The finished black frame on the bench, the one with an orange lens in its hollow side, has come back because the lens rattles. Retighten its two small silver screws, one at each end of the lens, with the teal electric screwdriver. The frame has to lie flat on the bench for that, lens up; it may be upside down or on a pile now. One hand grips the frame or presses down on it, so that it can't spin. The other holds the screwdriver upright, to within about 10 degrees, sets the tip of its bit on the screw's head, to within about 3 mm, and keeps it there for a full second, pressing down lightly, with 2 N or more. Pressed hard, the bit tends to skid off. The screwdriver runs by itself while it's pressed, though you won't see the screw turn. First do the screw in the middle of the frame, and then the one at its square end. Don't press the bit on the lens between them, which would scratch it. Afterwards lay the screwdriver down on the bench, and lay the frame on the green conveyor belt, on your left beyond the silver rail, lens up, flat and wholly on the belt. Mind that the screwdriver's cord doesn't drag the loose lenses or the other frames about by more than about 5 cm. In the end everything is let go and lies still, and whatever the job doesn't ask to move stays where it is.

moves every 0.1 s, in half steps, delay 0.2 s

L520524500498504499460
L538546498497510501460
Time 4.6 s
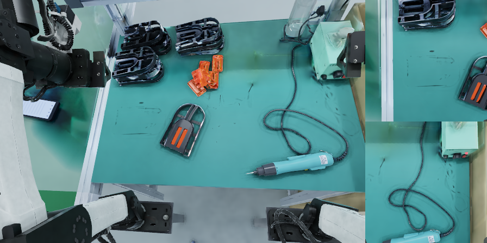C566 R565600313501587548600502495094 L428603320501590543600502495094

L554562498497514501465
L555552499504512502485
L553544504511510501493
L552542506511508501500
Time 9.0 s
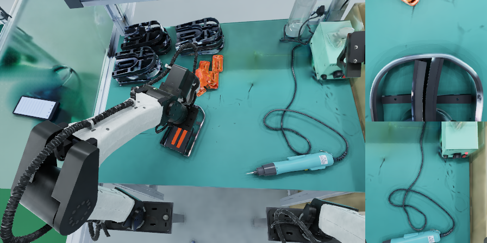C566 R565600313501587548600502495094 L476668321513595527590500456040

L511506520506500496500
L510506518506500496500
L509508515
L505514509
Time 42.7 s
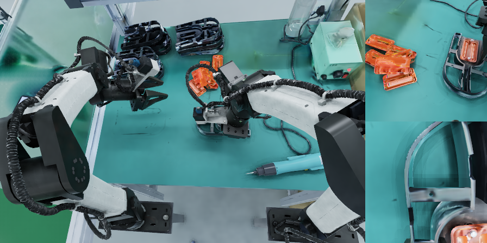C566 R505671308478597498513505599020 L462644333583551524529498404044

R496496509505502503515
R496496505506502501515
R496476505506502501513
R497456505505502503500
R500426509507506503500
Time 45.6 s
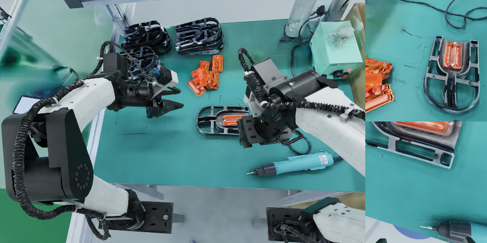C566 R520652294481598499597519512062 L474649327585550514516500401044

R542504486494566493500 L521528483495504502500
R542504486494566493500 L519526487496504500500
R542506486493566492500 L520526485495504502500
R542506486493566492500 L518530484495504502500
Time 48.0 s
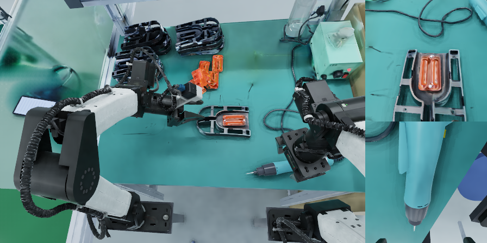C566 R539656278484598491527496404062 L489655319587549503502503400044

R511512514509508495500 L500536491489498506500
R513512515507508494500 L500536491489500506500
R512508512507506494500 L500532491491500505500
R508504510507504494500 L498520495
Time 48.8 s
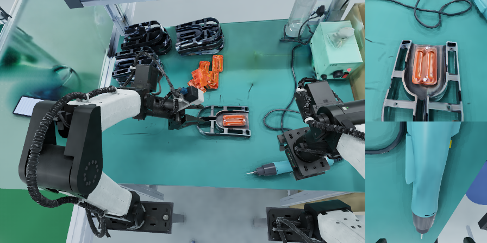C566 R540658280486599496523499403062 L488659318586551501502498400044

hold
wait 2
R504528500499504502500 L506516501
R509550500499508502500 L510530502500498500500
R509560500499510502500 L513538501
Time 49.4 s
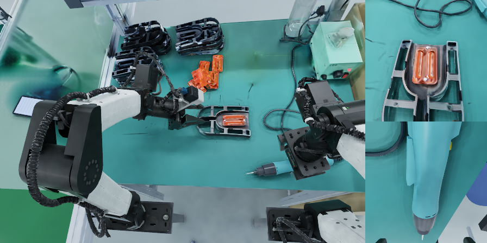C566 R541658280487599496522500403062 L489660318586551501502498400044

R505542509502508501500 L509526504
R500534515504506502500 L508522510
R500532515504506502500 L510522511505496498500
R499528511 L508524506
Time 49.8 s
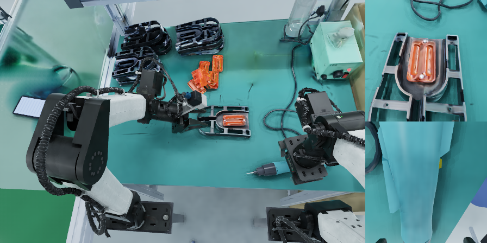C566 R542666279487599495518498402062 L490665317586551500502496400044

R498526508 L506518505
R498522510 L505510509
R497524505 L506512507
R496520505 L503514503
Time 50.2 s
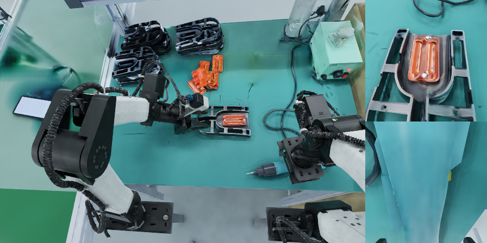C566 R542670280486599497517499401062 L491668318586550501503498400044

R496520505 L502514501
R496520505 L501514498
R495518502 L499514497
R495512502 L499514497
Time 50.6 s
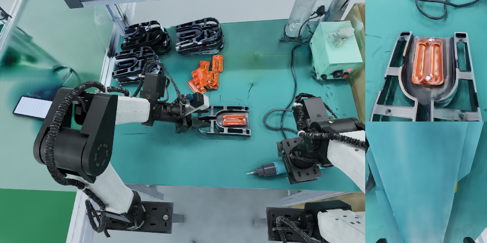C566 R542673280486599497516500401062 L492668319587549502503499400044

R497508503 L499514497
R496506500 L499514497498500504490
R496506498 L499514497498500504490
R496504498 L498512495496500505495
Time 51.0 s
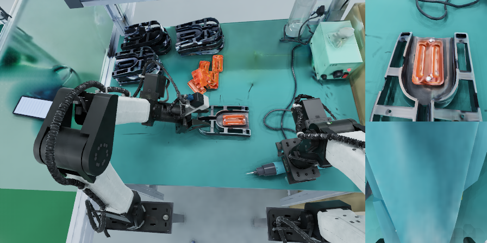C566 R542674280486599498515500401062 L492668319587549503503500400042

R496502498 L498512490494500504500
L498510490494500504500
L498510490494500504500
R498500499499500502460 L498510490494500504491
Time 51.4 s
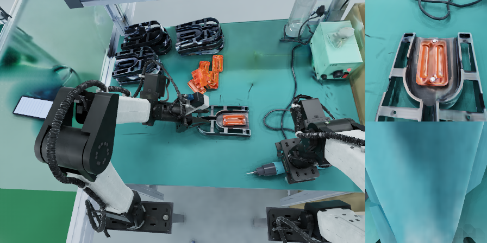C566 R542675280486599497515499401062 L492669320587548504503502400035

R498500499499500502460 L497510492494500504491
R498500499500500500460 L498510490493500506495
R500500496498500499468 L495510491494500504500
R500500496498500499468 L495510491494500504500
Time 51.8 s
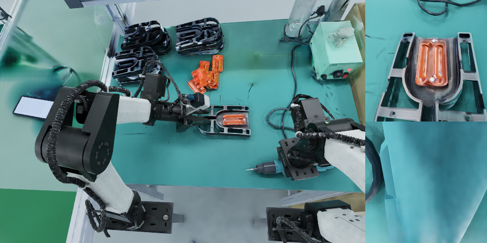C566 R542675281486599498516500401033 L493669320587549504503502400027

R500500496497500501468 L495510491494500504500
R500500496 L495510491494500504500
R500500496 L495508491494500504500
R500500496 L495508491494498504473
R500500496 L495510491494498504473
R500500496 L496508494494498504483
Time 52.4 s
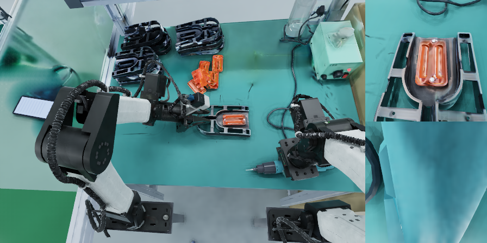C566 R542675281486599498516500401033 L493669320587549503503502400022

R502500496 L495508496494498504483
R502500496 L495508496494498504484
R502500496 L496506494495498502490
R502500496 L496506494495498502490
R502500496 L496506494
R500500496 L496506494
R500500496 L496506494
R500500496 L496506494
R502500496 L498506495
R500500496 L498506495
R500500496 L496506494
R500500496 L498506495
R502500496 L498506495
R502500496 L498506495
R500500496 L496506494
R500480496 L496506494
R500460496 L496506494
R501424503504498502490 L498506495
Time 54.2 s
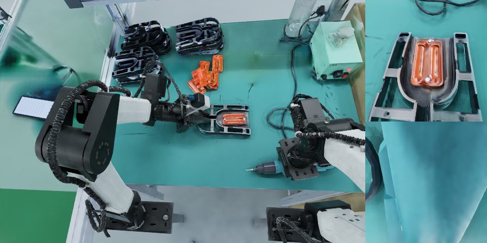C566 R542675281486599497516499401033 L493669319587549503503501400018

R500390520513496506490 L498506495
R497380545531486514490 L498506495
R496388553537476521490 L496506494
R495422548539466525490 L496506494
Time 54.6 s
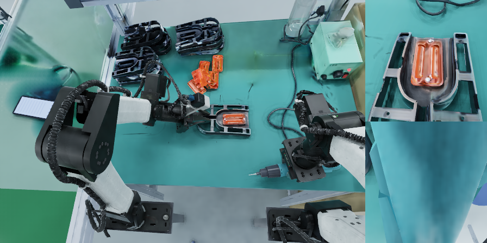C566 R542666278486599493518496402032 L493669319587549503503501400018

R492442551543460526490 L498506495
R490452561552458526490 L498506495
R489452572559456525490 L498506495
R488450578567456522490 L496506494
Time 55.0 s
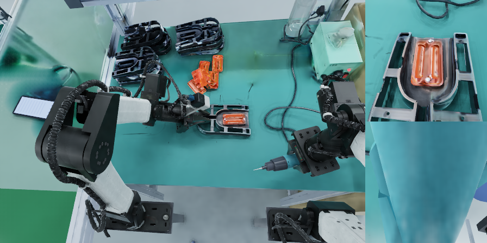C566 R543657281475597500528507404032 L493669319587549503503501400018

R489448585572456520490 L496506494
R491446592578456518490 L496506494
R493448596581456515490 L498506495
R493448596582456513490 L498506495
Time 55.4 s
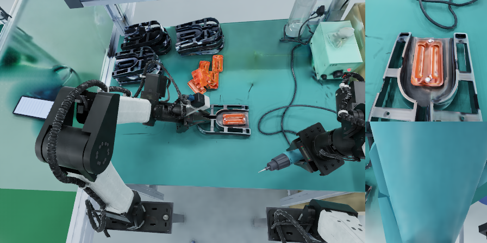C566 R543654284463592509542525413032 L493669319587549503503501400018

R494448594584456510490 L496506494
R495448592584458508490 L496506494
R496448591585458506490 L498506495
R496446591588460505490 L498506495
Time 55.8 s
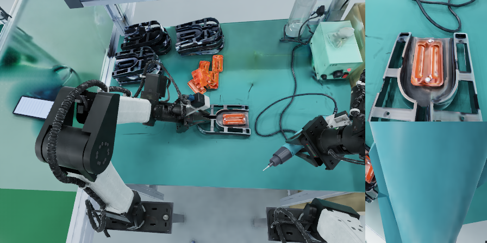C566 R542652289453586521553546428032 L493669319587549503503501400018

R498444591589460503490 L496506494
R498444591590460501490 L496506494
R499440590590460500490 L498506495
R499438590592460496490 L498506495
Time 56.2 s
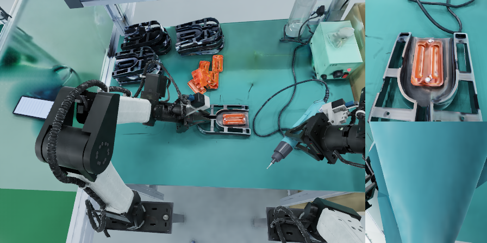C566 R542650295446578532560562449032 L493669319587549503503501400018

R501436589595462495490 L496506494
R501434589596462493490 L496506494
R502430587597464494490 L498506495
R502426587599464490490 L498506495
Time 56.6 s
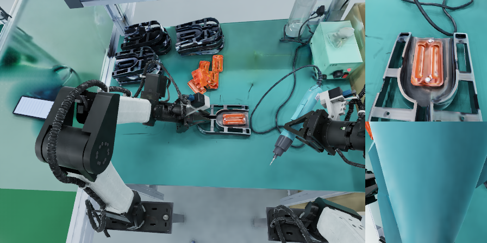C566 R542649300440569541565571474032 L493669319587549503503501400018

R501424584600464489490 L496506494
R502422582601466487490 L496506494
R502422578601466487490 L496506494
R503420576602466485490 L496506494
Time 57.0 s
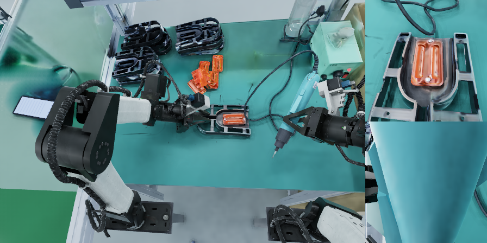C566 R542647306436559548568573501032 L493669319587549503503501400018

R503416576602466483490 L496506494
R503414574603466481490 L498506495
R503410570603466481490 L496506494
R502410567604466479490 L496506494
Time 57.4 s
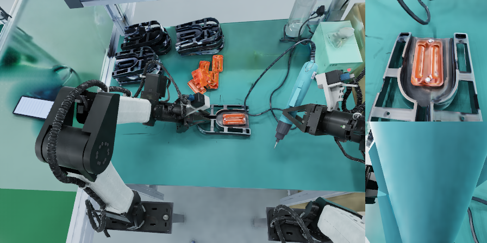C566 R542646311433550555570566526032 L493669319587549503503501400018

R500408562603468477490 L498506495
R499408559603468477490 L496506494
R498408556604468475490 L496506494
R490408550603464477490 L496506494
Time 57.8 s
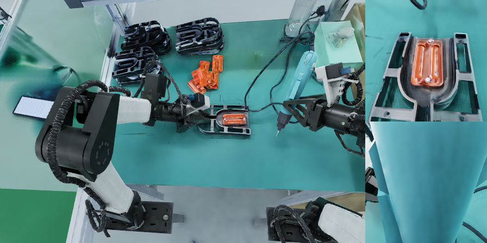C566 R543644317430539560571552549032 L493669319587549503503501400018

R478408543601460476490 L498506495
R451410526594450482490 L496506494
R425414510587440487490 L496506494
R408420495575440495490 L496506494
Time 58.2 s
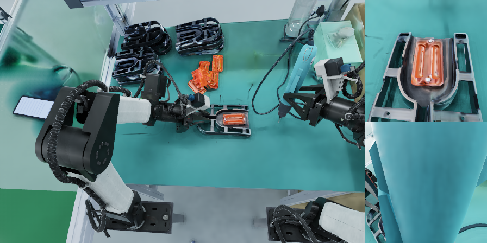C566 R543642323427529561568532566032 L493669319587549503503501400018

R403424491564442499490 L496506494
R408426489558448503490 L498506495
R408436491553456504490 L496506494
R411442497550464505490 L496506494
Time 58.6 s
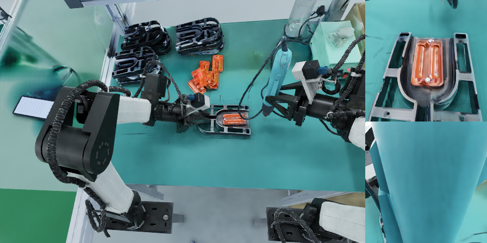C566 R529641321414522546551522584032 L493669319587549503503501400018

R424444498546472506490 L496506494
R436446506543480507490 L498506495
R449446516544488505490 L496506494
R454450519542492504490 L496506494
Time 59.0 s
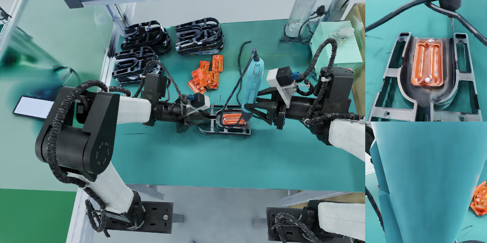C566 R516642318407519533536519591032 L493669319587549503503501400018

R462446520542496504490 L496506494
R469444519542498504490 L496506494
R476444520544498505490 L498506495
R478446519542496504490 L496506494
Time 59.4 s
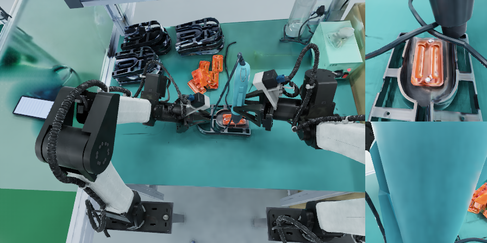C566 R509644318407519530534519592032 L493669319587549503503501400018

R478448519542496504490 L496506494
R477450516542496504490 L498506495
R475454515540496503490 L498506495
R482446516541496506490 L496506494
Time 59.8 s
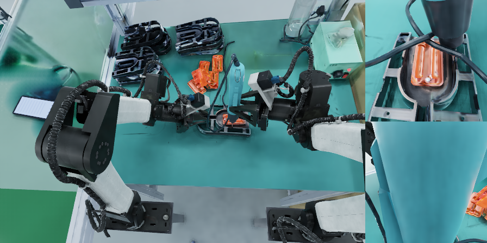C566 R507645318407519530534518592032 L493669319587549503503501400018

R486440516541496506490 L496506494
R489436515541496506490 L498506495
R490434513541496506490 L496506494
R490434513541496506490 L496506494
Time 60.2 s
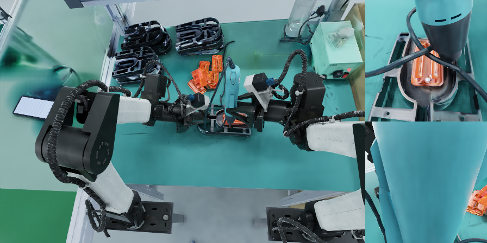C566 R506647318407520531534518592032 L493669319587549503503501400018

R490434513541494506490 L498506495
R492434514541496506490 L498506495
R494438513539496507490 L496506494
R495442511537496506490 L496506494
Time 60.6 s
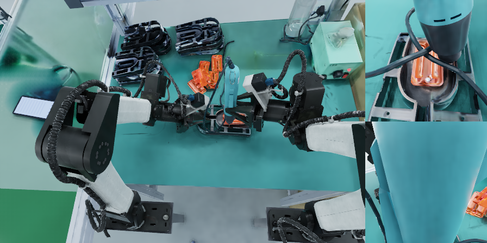C566 R505647319407519531534517592032 L493669319587549503503501400018

R496448509533496504490 L498506495
R497458507529496504490 L496506494
R497468505522496504490 L496506494
R498478504514498502490 L496506494
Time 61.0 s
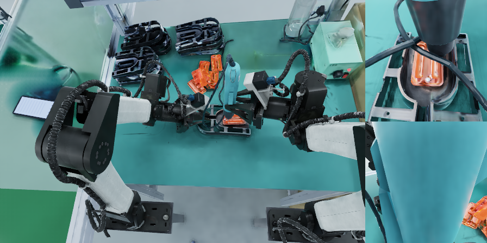C566 R505643320406515532533510594032 L493669319587549503503501400018

R498488504508500502490 L496506494
R500494504 L498506495
R500498504 L498506495
L498506495
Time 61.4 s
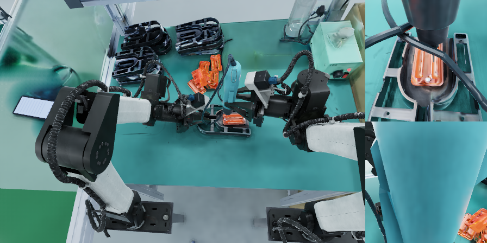C566 R504639320406511531532503595032 L493669319587549503503501400018

R501502503 L496506494
R501504503 L496506494
R501504503 L496506494
R501504503 L498506495
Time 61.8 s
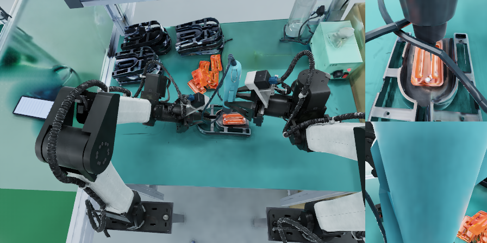C566 R504639320406511531532502595032 L493669319587549503503501400018

R501504503 L498506495
R501504503 L496506494
R501504503 L496506494
R501504503 L496506494
R497512503 L498506495
R494520504 L496506494
R491524505 L496506494
R495522506 L498506495
R497520505 L498506495
R499522506 L498506495
R497524505 L496506494
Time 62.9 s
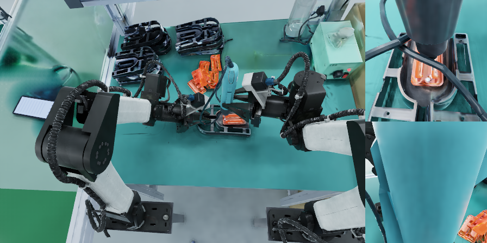C566 R503641320405511530531503595032 L493669319587549503503501400018

R498526504 L496506494
R501526503 L498506495
R502522501 L498506495
R502520501 L496506494
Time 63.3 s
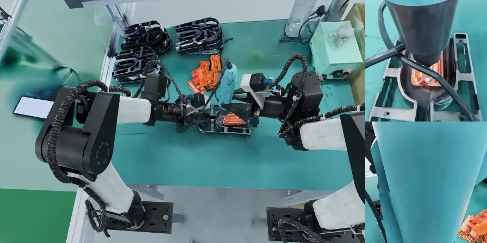C566 R502642321405511530531502595032 L493669319587549503503501400018

R503516499 L496506494
R503516499 L498506495
R503516497 L498506495
R503518497 L496506494
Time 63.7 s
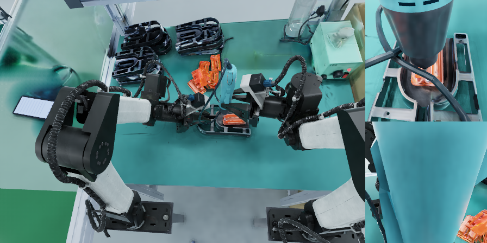C566 R502643321405510530531501595032 L493669319587549503503501400018

R503516497 L496506494
R501514498 L498506495
R501506498 L496506494
L496506494
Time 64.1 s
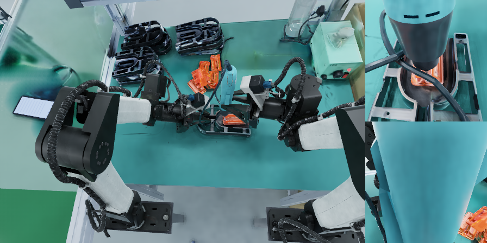C566 R502645321406511532532502595032 L493669319587549503503501400018

L496506494
L498506495
L498506495
R503496499 L498506495
R503492499 L496506494
R503494499 L496506494
R503498499 L498506495
R503500499 L498506495
R503504499 L496506494
R503504499 L496506494
R503504499 L498506495
L496506494
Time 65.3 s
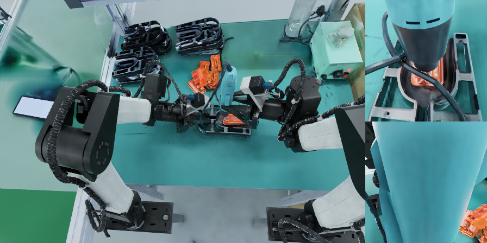C566 R502645321406511532533503594032 L493669319587549503503501400018

L496506494
L496506494
L496506494
L498506495
L498506495
L498506495
L496506494
L496506494
L498506495
L498506495
R503498499 L496506494
R504500500 L496506494
R504506500496498498490 L496506494
R504514502492500498490 L496506494
R502514501492500498490 L498506495
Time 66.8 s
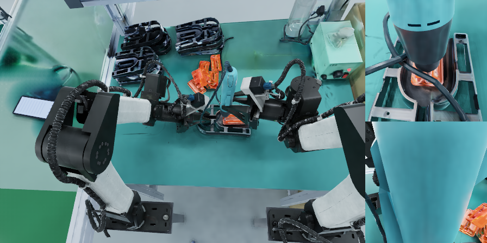C566 R503646321406511532533503594032 L493669319587549503503501400018

R501518503490500498490 L496506494
R501522503486500498490 L496506494
R500524504486502498490 L498506495
R500530504482502496490 L498506495
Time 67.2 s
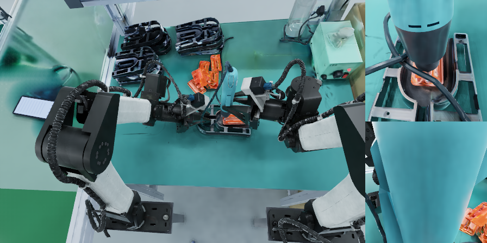C566 R503646321406511532532503595032 L493669319587549503503501400018

R500536504478502496490 L496506494
R502536505478504496490 L496506494
R502536505478504496490 L498506495
R502536505478504494490 L496506494
R501536507478504494490 L496506494
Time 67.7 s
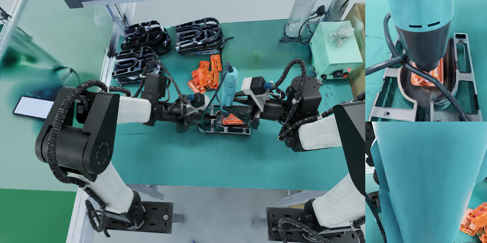C566 R503646321406511531532503595032 L493669319587549503503501400018

R501536507478504494490 L498506495
R502536505480506495490 L496506494
R502536505480506495490 L496506494
R503534503480506495490 L496506494
R503534503480506495490 L496506494
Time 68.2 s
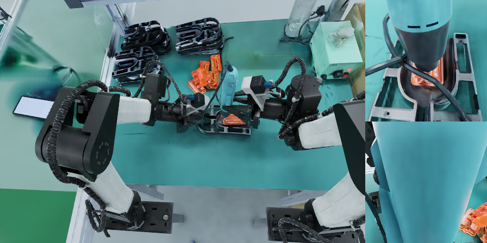C566 R503646321405511530531504595032 L493669319587549503503501400018

R503534503480506495490 L498506495
R503534503480506495490 L496506494
R503534503480506495490 L498506495
R503534503480508495490 L498506495
R503534503480508495490 L496506494
R503534503480508495490 L496506494
R503534503482508496490 L498506495
R503534503482506496490 L498506495
R504534502482506496490 L496506494
R504534502483508494490 L496506494
R504534502483508494490 L498506495
R504534502483508494490 L496506494
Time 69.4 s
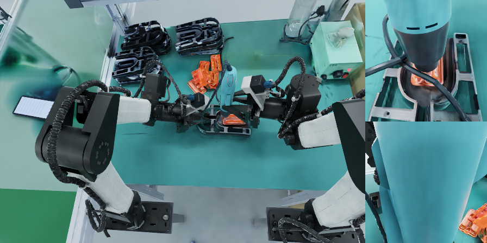C566 R503646321405511529530504595032 L493669319587549503503501400018

R504534502483508494490 L496506494
R501514498493506497490 L496506494
R500492496505504498490 L498506495
R500486496509502500490 L496506494
R497478497513502500490 L498506495
R497466497513502500490 L496506494
R499454497513502500490 L496506494
R499456497513502500490 L496506494
R497458497513502500490 L498506495
R497464497513500501490 L496506494
R495466496511498501490 L496506494
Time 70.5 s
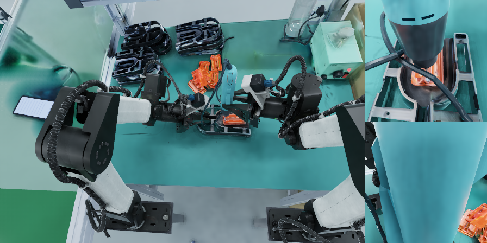C566 R503645321406512531532504595032 L493669319587549503503501400018

R496464494513498501490 L496506494
R495464496513498501490 L498506495
R495464496514498502490 L498506495
R495478496510498502490 L496506494
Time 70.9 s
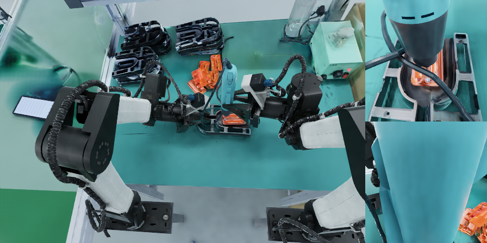C566 R503644321406512532532504595032 L493669319587549503503501400018

R497490497 L496506494
R498494499 L498506495
R500494500 L498506495
R500496500 L496506494
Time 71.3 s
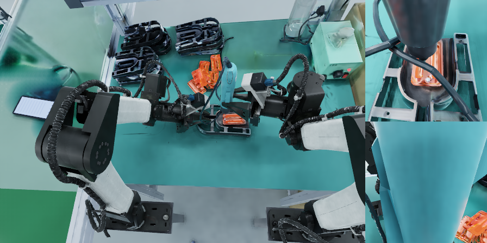C566 R503641321406510532532500595032 L493669319587549503503501400018

L496506494
L496506494
L498506495
R501504498 L498506495
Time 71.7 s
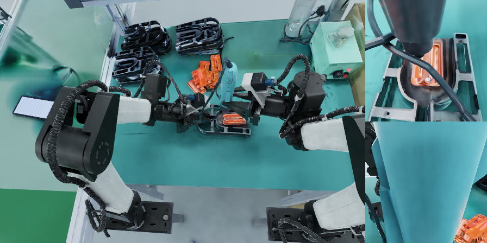C566 R503640321406509532532497595032 L493669319587549503503501400018

R501504498 L496506494
R501504498 L496506494
L498506495
L496506494
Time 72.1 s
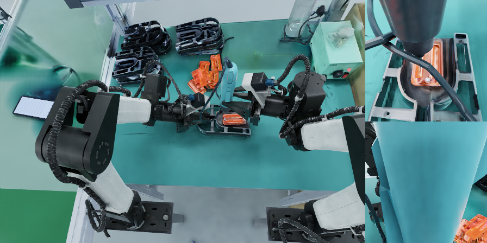C566 R503640321406509532532498595032 L493669319587549503503501400018

L496506494
R523502497 L498506495
R546500497 L496506494
R562500493 L498506495
R564498490 L498506495
R542496484 L496506494
R531502481498492499490 L496506494
